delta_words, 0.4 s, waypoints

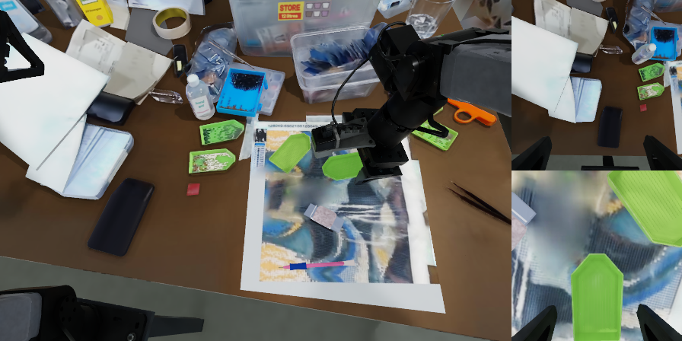R 139 513 264, -31 95 -4, -17 -2 99, 78. L -322 245 271, 7 90 44, 99 0 -15, 92. Camera 540, -7 90 44, 100 8 0

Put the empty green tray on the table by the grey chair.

R left 4 down 26 near 2 cw 1 tipleft 1 close 4
